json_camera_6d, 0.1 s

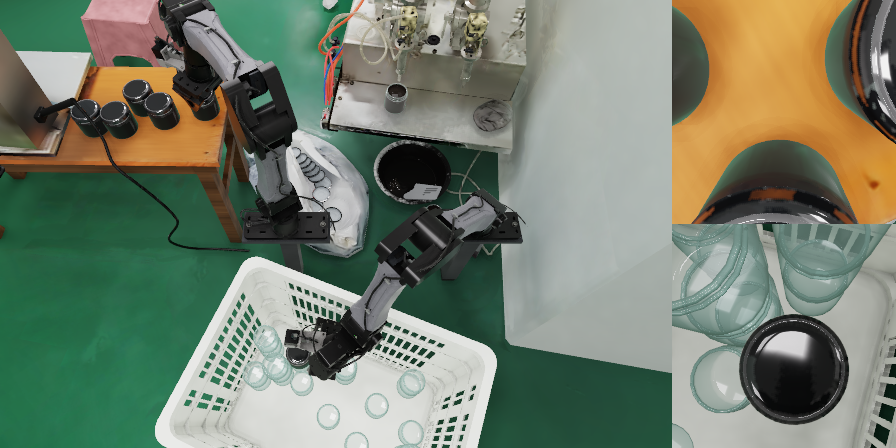R -54 310 1102, -51 33 79, 13 -88 45, 86. L -306 -292 1035, -22 33 92, 50 -77 40, 62. Camera 1302, 0 -46 -89
{"right": {"position": [-0.054, 0.310, 1.102], "rotation": [-0.847, -0.336, -0.412, 0.130, -0.883, 0.451], "gripper": 0.086}, "left": {"position": [-0.306, -0.292, 1.035], "rotation": [-0.835, -0.550, -0.002, 0.505, -0.767, 0.397], "gripper": 0.062}}

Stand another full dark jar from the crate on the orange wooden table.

{"right": {"position": [-0.062, 0.314, 1.114], "rotation": [-0.851, -0.330, -0.409, 0.127, -0.884, 0.449], "gripper": 0.087}, "left": {"position": [-0.305, -0.292, 1.032], "rotation": [-0.832, -0.555, -0.020, 0.505, -0.772, 0.385], "gripper": 0.092}}
